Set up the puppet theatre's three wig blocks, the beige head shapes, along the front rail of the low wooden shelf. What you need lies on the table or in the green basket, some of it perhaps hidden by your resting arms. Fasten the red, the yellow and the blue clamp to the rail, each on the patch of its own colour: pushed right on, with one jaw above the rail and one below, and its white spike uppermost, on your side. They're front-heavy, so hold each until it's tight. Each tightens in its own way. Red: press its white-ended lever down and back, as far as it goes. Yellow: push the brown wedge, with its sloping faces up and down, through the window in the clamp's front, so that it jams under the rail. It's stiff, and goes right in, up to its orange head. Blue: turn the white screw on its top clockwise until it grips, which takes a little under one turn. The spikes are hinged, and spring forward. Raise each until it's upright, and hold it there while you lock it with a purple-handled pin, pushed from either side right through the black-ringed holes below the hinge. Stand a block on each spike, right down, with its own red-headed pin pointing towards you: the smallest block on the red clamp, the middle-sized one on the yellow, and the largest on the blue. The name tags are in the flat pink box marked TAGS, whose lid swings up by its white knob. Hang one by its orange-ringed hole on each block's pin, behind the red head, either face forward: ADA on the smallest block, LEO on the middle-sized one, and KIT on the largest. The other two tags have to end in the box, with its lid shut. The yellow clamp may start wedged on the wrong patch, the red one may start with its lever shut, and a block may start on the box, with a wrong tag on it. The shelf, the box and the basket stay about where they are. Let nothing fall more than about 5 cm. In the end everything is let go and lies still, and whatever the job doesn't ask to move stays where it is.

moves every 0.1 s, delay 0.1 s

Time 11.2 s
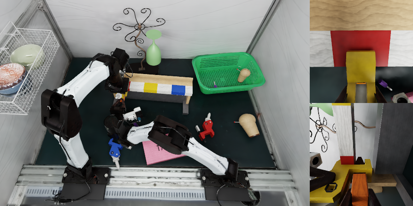C557 R458687376508500600500600500022 L458678379502598520600500490032

R467503434500490500490 L506487544519498497490
R468503439500490500490 L506487544519498497490
R469503439500489500490 L506487544519498497490
R470503445500488500490 L506487544519498497490
R473502460500487500490 L506487544519497497490
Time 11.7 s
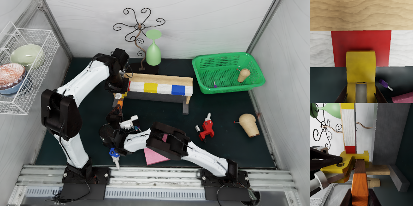C557 R456687364510500599501600500022 L458678379502598520599501490032

R474500471500487501490 L507487544519497496490
R478499474500489501490 L507487544519497496490
R489499482500494501490 L507487544519497496490
R496500487 L507487544519497496490
R498498488 L507487544519497496490
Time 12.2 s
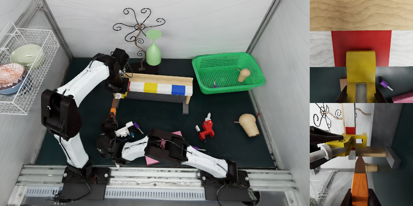C557 R449688355499500600502600500022 L458678379501598520599501490032

R498496487 L507487544519497497490
R497494488500499504490 L507487544519497496490
R497493489500500504490 L507487544519498496490
R497492492500500504490 L507487544519498497490
R497492493500500504490 L507487544519497496490
